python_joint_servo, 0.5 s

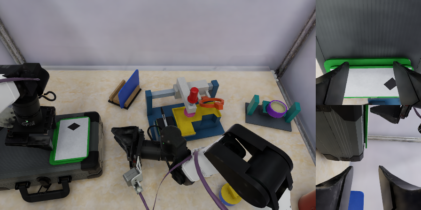R joints 42 128 56 68 -40 -95, 348 119 113, 13 99 -4, -2 5 100, 38. L joints 0 103 88 -76 -14 -98, 336 317 130, -3 25 -97, 99 13 0, 69. Camera 8 5 719, 61 -2 -79, -1 -100 2
right.servo_j([0.736, 2.232, 0.979, 1.191, -0.705, -1.657])
right.gripper.move(0.038)
left.servo_j([0.004, 1.804, 1.542, -1.327, -0.249, -1.705])
left.gripper.move(0.069)

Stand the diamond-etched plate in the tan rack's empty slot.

right.servo_j([0.770, 2.326, 1.091, 1.226, -0.683, -1.616])
left.servo_j([0.004, 1.804, 1.511, -1.298, -0.248, -1.709])
